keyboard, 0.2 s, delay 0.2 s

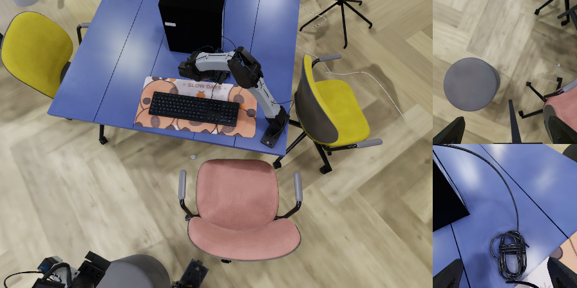R 16 993 764, 53 58 62, 76 0 -65, 92. L -380 778 -111, -40 89 24, 53 1 85, 92. Camera 1074, 0 94 34, 100 0 0

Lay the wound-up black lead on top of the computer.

R> d6 f17 w7 q2
